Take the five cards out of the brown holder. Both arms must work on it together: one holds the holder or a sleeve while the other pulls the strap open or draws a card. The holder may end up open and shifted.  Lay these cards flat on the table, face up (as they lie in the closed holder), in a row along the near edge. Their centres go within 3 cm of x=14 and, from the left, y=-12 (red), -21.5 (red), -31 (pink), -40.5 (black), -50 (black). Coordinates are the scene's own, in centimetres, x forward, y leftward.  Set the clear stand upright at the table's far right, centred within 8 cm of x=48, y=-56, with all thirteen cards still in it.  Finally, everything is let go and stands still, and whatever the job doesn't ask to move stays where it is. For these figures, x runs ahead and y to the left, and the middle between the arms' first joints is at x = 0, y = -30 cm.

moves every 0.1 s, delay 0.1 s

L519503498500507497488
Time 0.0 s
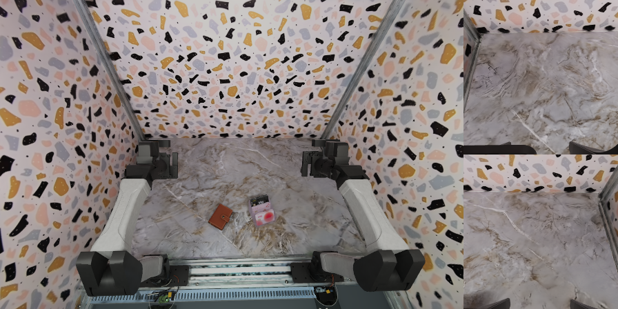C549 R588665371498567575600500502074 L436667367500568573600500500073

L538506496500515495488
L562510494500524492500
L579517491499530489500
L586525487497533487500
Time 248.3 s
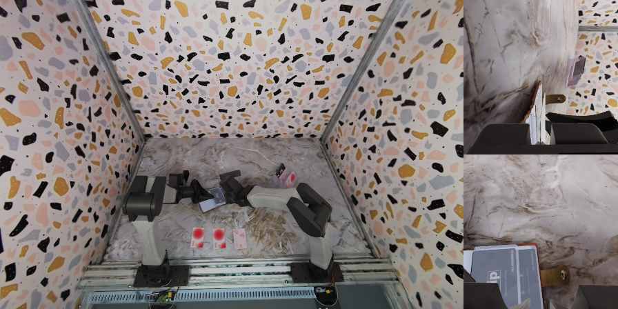C549 R502718366475574563595504532024 L483714364587537534534407515001

R507508499499502495500 L502513504499499506499
R507508499499502495500 L502513504499498506499
R506508500500502496500 L502513504499498506499
R506508500500502496500 L502513504499498506499
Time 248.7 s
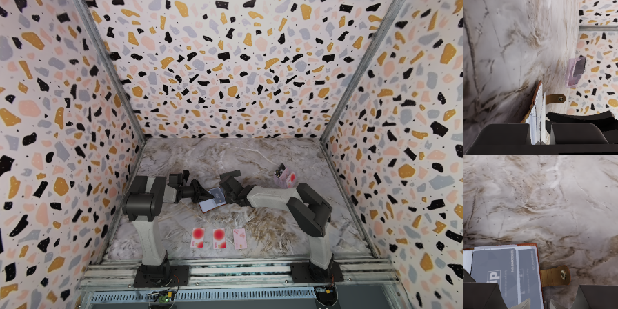C549 R502718366476574563595504532024 L483714364587537533534407515001

R507508500500502496500 L502512504499498505499
R507508499499502495500 L501511503499498504499
R507508499500502495500 L499510503499498503499
R507508499500502495500 L498509502499498503499
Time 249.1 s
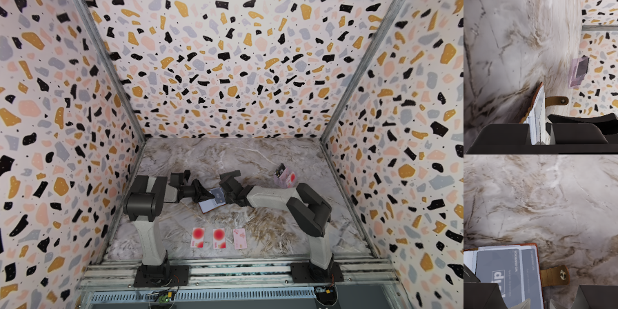C549 R502718366476574562595504532024 L484715365586540533537408515001

R507507500500502496500 L498507502
R507507500500502495500 L498506502
R508507500500501495500 L499505502
R507507500500501495500 L499504502
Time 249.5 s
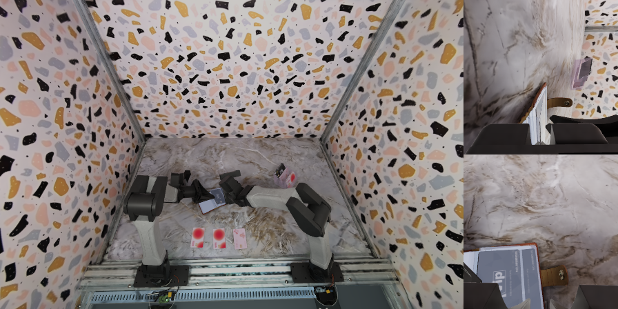C549 R502719366476574562595504532024 L483716365585541534538409516001

R508506500500501495500 L499503502
R508506500500502495500 L499501502
R508505500500502495500 L499500502
R508505500500502495500 L499500502
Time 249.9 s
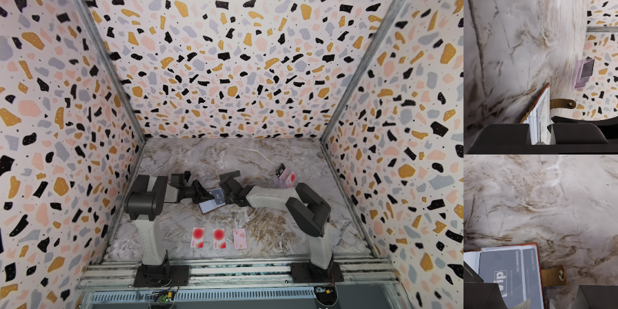C549 R502719366476574562595504532024 L483717365584542534538409517001

R508505500500501495500
R508505500500501496500 L499499502
R508505500500501496500
R508505500500501495500
R508505500500501495500
R508505500500501495500 L500499501501500499514
R508505500500502495500 L499499501501500498508
R508505500500501495500 L499499500502500496506
R508504500500501496500 L498502498502500495500
R506503501500501496500 L499499497502501493500
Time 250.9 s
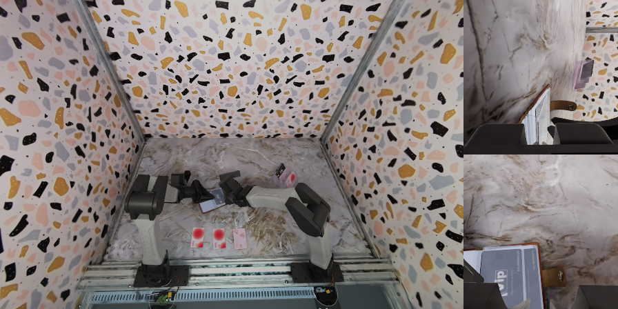C549 R502719366476574563595504531024 L483717366585541534538409515005

R506504500500501497500 L499498495502501493500
R506504500500501497500 L499499495501500494500
R506504500500501497500 L499500495500500496500
R506504500500501497500 L499500495500500497500
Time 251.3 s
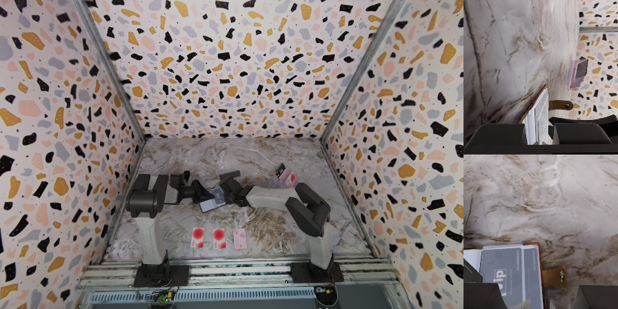C549 R502719366477574563595503531024 L483716366586536535534407513005

R506504499500501497500 L499501494
R506504499500501497500 L499501494
R506504499499501496500 L499501495
R506505499499501496500 L499501495497500498500
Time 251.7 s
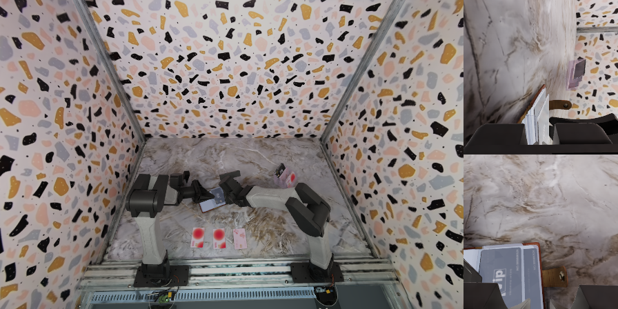C549 R502719367477574563595503531024 L483716366587535536533406511005

R506505499500501497500 L500501495497500498500
R505504500500501497500 L500502495497500499500
R505504500500501497500 L500502495497500499500
R506505499499501497500 L500502495496501500500
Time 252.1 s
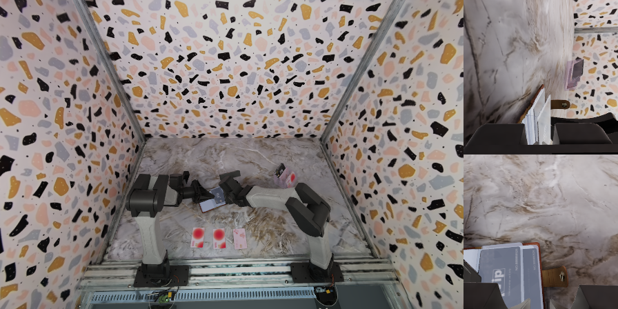C549 R502719367477574563595503531024 L483716366587533537532406510005

R506505499500501497500 L500502495496501500500
R506505499500501497500 L500502495496501500500
R506505499500501497500 L500501495496501500495
R506505499499501497500 L500501495496501500495
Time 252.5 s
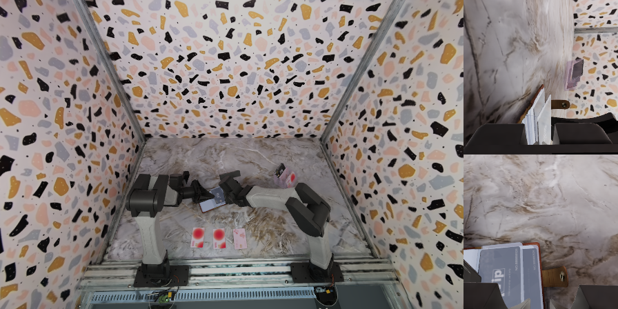C549 R502719367477574563595503531024 L483716366587534537532406511001

R506505499499501496500 L500499496
R506505499499501496500 L501498496
R506505499500501497500 L501498496
R505504500500501497500 L501498496
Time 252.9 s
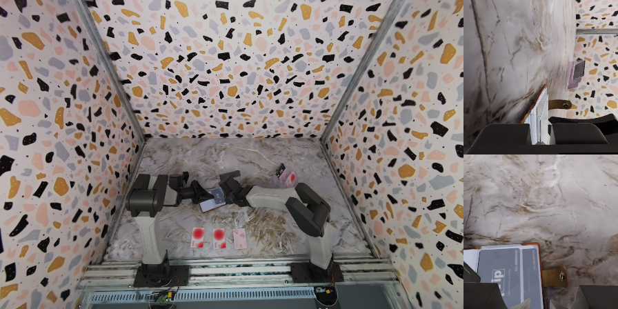C549 R502719367477574563595503531024 L483717366587534536532406513001

R505505500500501497500 L501498496
R506505499500501497500 L501498496
R506505499500501497500 L501498497
R506505499499501497500 L501498497
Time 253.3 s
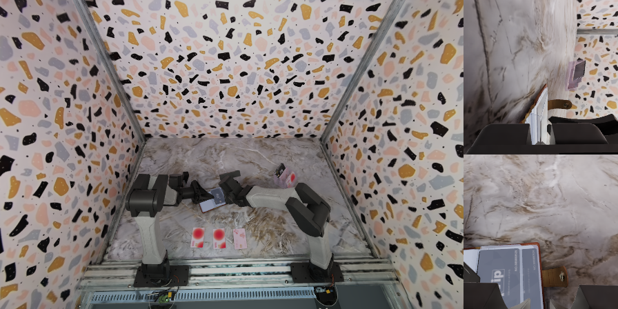C549 R502719367477574563595503531024 L482717366587535536532406514000

R506505499499501496500 L502498497
R506505499499501496500 L502498497
R506505500500501497500 L501498498
R505504500 L501498499
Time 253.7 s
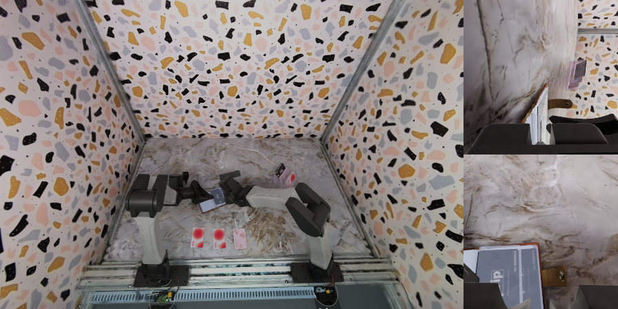C549 R502719366477574563595503531024 L482717365587535535532406514000

R505504500 L501498499
R506505499500501497500 L501498499
R506505499500501497500 L500498500
R506505499499501497500 L501498500
R507505499499501496500 L501498500
R506505499499501497500 L500498500
R506505499500501497500
R505504500
R506505500500501497500
R506506498500501497500 L499498499
R507508498499501497500 L498497499
R507508497499501496500 L496496498
R507508497499501496500 L495495497
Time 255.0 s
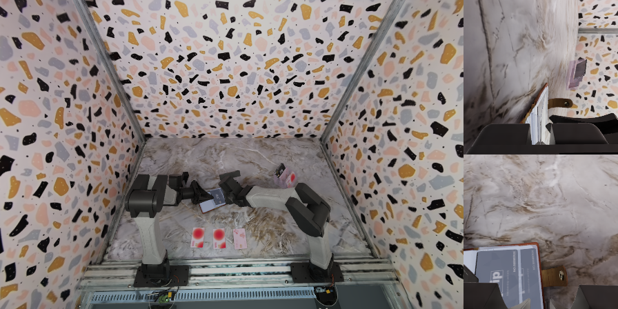C549 R502719366477574563595503531024 L482717365587535535533407514000

R508508498499501497500 L494494496
R507507498499501497500 L493493496
R508508498499501497500 L495493498
R507508498499501497500 L497493500
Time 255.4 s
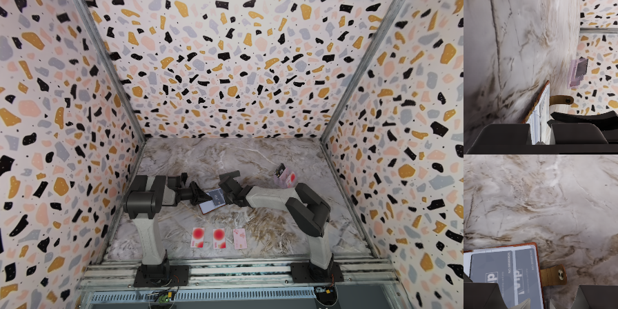C549 R502719366477574563595503531024 L480717363587536534533407516000

R507508498499501497500 L498494503503500499499
R507508498499501497500 L498496506504499500499
R507507498500501497500 L497499509504498502500
R507506498500501497500 L496502511504496503500
